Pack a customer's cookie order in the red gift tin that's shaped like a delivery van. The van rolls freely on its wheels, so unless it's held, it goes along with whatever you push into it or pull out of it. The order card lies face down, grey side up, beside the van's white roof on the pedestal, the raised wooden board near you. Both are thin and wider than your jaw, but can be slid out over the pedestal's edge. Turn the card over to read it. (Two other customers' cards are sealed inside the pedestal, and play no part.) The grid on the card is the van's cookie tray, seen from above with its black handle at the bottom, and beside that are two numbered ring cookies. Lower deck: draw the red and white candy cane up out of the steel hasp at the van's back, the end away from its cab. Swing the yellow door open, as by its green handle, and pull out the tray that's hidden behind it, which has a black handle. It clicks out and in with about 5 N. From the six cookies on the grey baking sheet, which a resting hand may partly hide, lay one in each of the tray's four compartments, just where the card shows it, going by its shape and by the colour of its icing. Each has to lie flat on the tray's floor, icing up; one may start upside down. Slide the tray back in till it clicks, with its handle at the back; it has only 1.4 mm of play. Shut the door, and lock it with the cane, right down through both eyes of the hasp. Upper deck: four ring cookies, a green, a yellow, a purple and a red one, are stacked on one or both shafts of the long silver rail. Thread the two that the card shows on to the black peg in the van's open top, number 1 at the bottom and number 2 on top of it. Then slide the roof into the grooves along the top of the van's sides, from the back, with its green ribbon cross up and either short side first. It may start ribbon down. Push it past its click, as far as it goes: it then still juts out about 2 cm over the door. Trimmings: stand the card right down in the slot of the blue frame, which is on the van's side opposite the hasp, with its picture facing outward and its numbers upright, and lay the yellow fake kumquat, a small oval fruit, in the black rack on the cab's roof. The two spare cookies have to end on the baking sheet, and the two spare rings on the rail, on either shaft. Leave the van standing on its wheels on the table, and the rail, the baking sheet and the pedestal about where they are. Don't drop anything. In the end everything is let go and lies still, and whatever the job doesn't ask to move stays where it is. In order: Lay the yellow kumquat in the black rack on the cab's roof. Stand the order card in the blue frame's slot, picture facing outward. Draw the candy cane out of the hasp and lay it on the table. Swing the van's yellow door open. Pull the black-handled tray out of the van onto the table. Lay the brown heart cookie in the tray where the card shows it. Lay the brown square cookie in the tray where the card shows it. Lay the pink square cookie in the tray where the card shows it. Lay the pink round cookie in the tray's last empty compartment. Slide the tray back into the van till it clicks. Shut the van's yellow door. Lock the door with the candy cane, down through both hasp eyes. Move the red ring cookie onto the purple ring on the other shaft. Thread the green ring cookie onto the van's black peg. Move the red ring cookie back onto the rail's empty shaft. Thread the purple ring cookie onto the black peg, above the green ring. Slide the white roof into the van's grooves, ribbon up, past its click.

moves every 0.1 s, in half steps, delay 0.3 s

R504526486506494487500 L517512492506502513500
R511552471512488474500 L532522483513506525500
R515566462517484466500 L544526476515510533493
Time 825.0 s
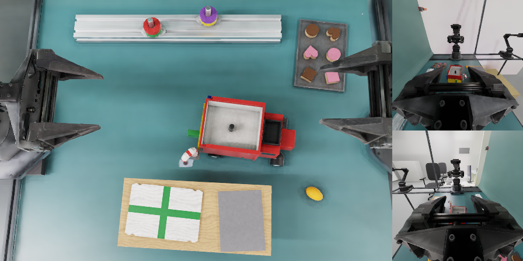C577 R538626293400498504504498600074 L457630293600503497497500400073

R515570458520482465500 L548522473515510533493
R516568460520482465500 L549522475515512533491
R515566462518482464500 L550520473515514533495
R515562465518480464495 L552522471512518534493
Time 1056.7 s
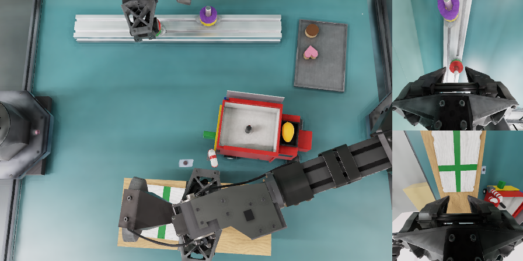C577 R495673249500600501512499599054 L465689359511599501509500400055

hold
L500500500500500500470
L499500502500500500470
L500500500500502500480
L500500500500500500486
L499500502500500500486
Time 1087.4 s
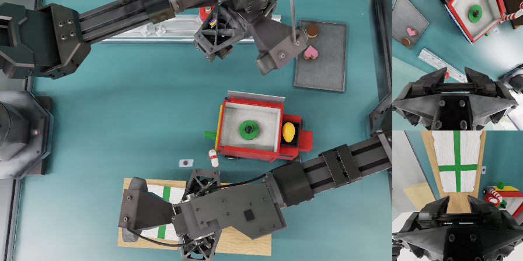C577 R495673249500600501512499599054 L508660333496600498426496433051

L468498591502480497500
L469512589502478497500
L472522582502480497500
L474538574501480498500
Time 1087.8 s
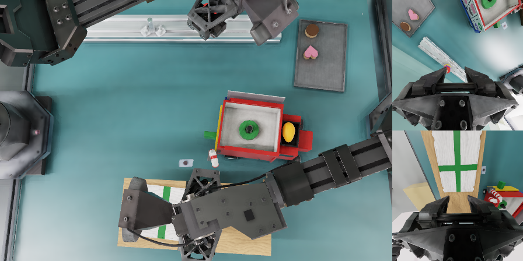C577 R495673249500600501512499599054 L505660344497600498432496427051

L475550565501480498500
L477556559500480500500
L483546541500486500500
L486544529499490502505
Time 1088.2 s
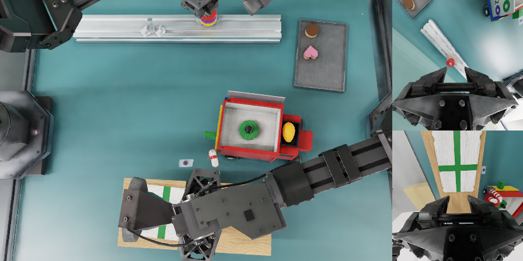C577 R495673249500600501512499599053 L501666356499600499440499420051

L489546521499492502505
L489544517499494502500
L489540517499494502500
L489534514499494502500
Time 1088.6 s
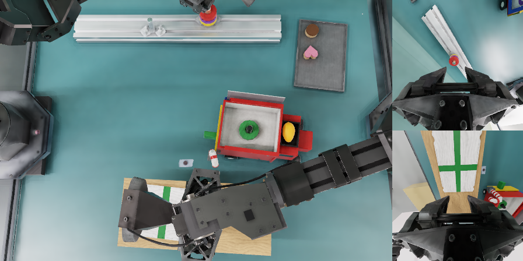C577 R495673249500600501512499599053 L500672361500600499445499416054

L489530514
L489526514
L489524514
L489526514499496502500
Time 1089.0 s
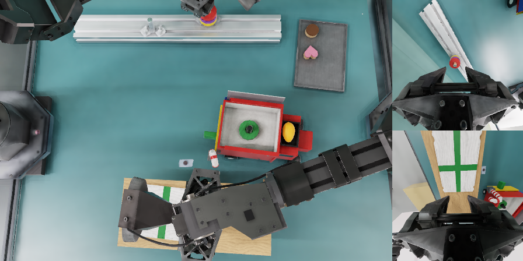C577 R495673249500600501512499599053 L500677363501600499447500415056

L487524513
L489518510
L490512508
L490510508
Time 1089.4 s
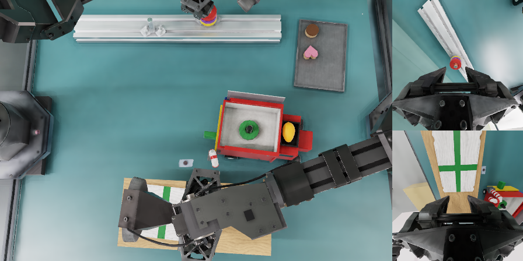C577 R495673249500600501512499599053 L500680364501600499447500415056

L491510506
L491508506
L491508506
L491506506
L494502506
hold
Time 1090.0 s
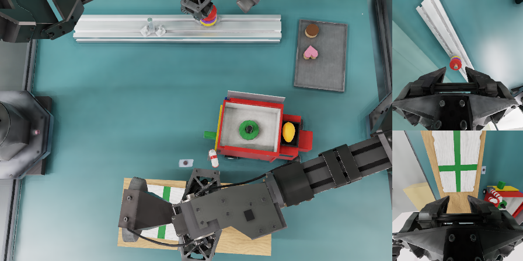C577 R495673249500600501512499599053 L499681364500600499448499415056

hold
hold
hold
L500510500
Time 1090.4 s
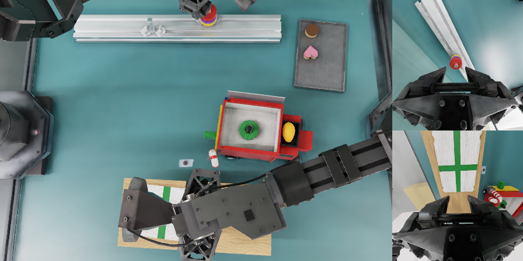C577 R495673249500600501512499599053 L498682365500600499449499414056

L501514498
L501520498
L501520498
L501518498
L501520498
L501516498
L501510498
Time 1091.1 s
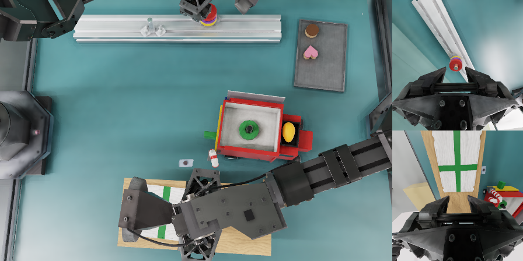C577 R495673249500600501512499599053 L498685365500600499449499414056

L501504498
hold
hold
hold
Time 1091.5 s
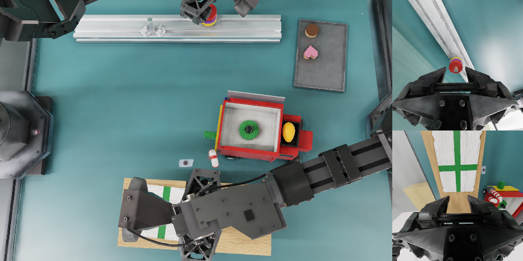C577 R495673249500600501512499599053 L498687365500600499449499414056

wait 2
L500500500502498501469
L500500500502498501469
L500500500500500500480
L501500498500502500486
L500500500500500500486
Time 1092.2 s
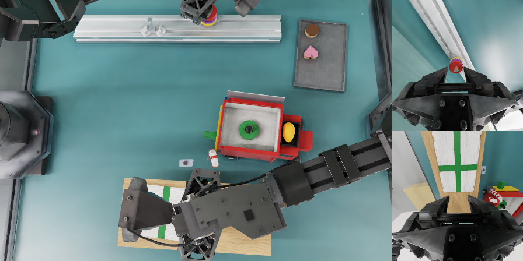C577 R495673249500600501512499599053 L498687365500600499450499414040

L500500500500500500486
L502482501
L502464501
L505446503
L507440504
L507454504
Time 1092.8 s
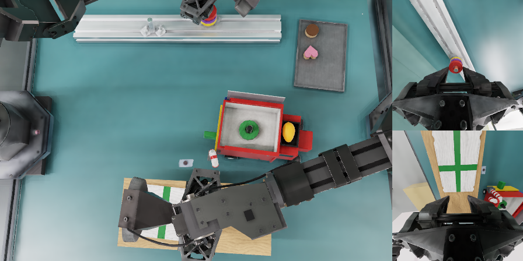C577 R495673249500600501512499599053 L498686365499600499450499414040

L505472503
L503458502
L501436503
L471436498500498500490
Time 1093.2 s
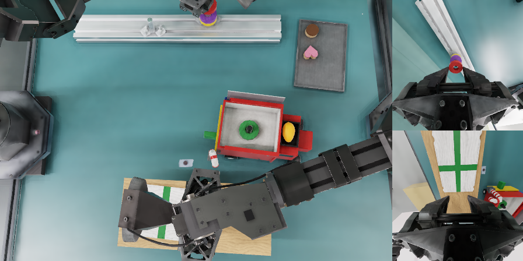C577 R495673249500600501512499599053 L498680365498600498450497414040

L444444495500496500490
L450454497
L441464500502496497490
L428472497501496498490
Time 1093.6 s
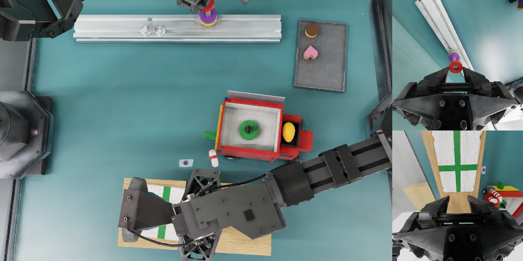C577 R495673249500600501512499599053 L494675363496600497450495414040

L427474496501494498490
L424476497503494495490
L424480497503494495490
L431480496504494493490
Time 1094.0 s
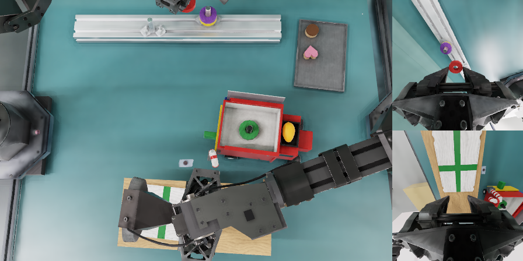C577 R495673249500600501512499599053 L485673362495600496452494413040

L449484498503494495490
L460488500503496495490
L466492497
L467494500503496495490
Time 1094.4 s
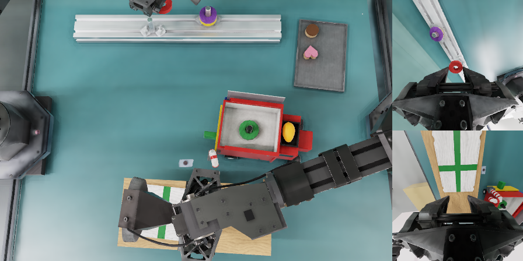C577 R495673249500600501512499599053 L472672361497600497455496411040

L471494501502496497490
L477492502502496497490
L480492502
L480492502
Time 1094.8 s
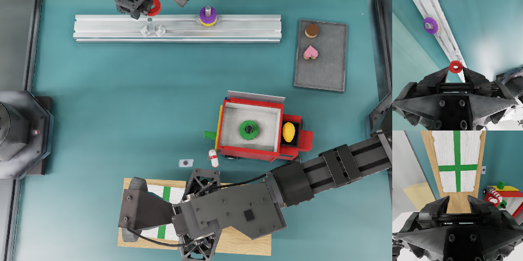C577 R495673249500600501512499599053 L467672360498600498457497410040

L480494502502498497490
L482494503
L486492503
L493490503
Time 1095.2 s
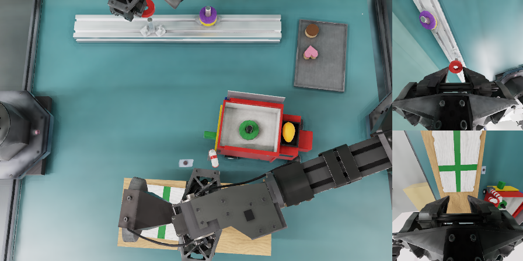C577 R495673249500600501512499599053 L464673360498600498457497410040

L495490504
L497492505
L498492503
L498492503
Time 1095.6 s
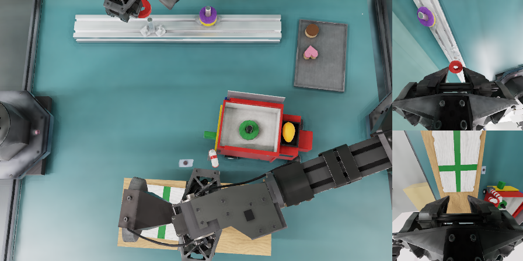C577 R495673249500600501512499599053 L462673360498600498458498409040

L498492503
L498496503
hold
hold
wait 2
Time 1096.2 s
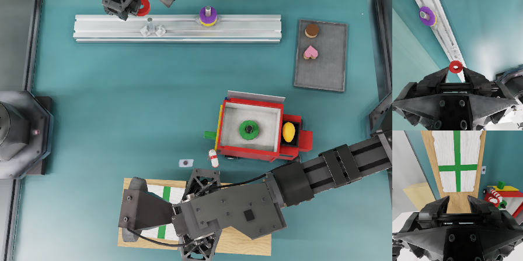C577 R495673249500600501512499599053 L462672360499600499458498409040

L512512493
L519522489
L522528488
L519536486
L510538488
L505536492
L505534492
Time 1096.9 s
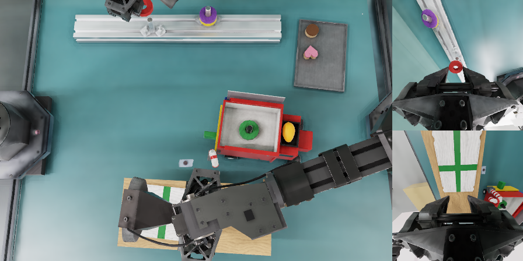C577 R495673249500600501512499599053 L464674360501600500458500409040

L504534490
L504534490
L504532490
L505526492
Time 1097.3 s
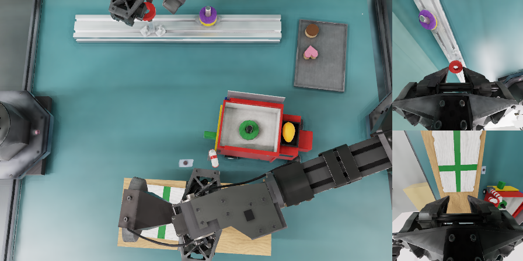C577 R495673249500600501512499599053 L464677360501600500458500409040

L505520492
L505516492
L505516492
L505516492
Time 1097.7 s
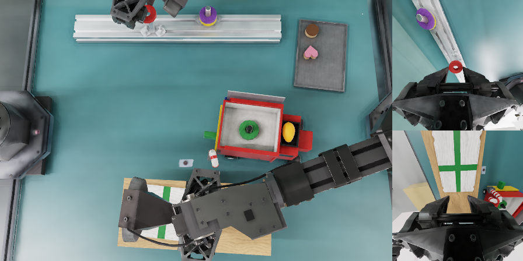C577 R495673249500600501512499599053 L464679360501600500458500409040

L503510495
L502506497
hold
hold
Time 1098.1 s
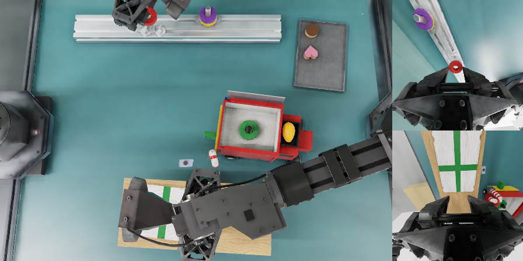C577 R495673249500600501512499599053 L465681359499600499458499409040

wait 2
L500504500
L499510502
L499516502
L500518500
L498518499
L497522501
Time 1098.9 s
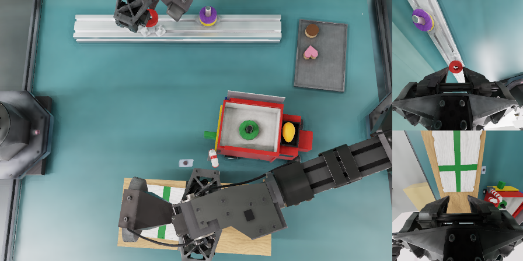C577 R495673249500600501512499599053 L465682359500600499458499409040

L497520501
L496518500
L497516501
L497518501
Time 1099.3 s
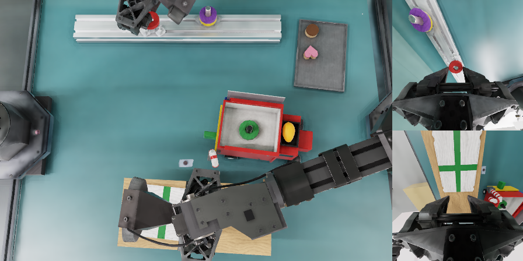C577 R495673249500600501512499599053 L465685359500600499458499409040

L496518500
L496518500
L497518501
L497516501
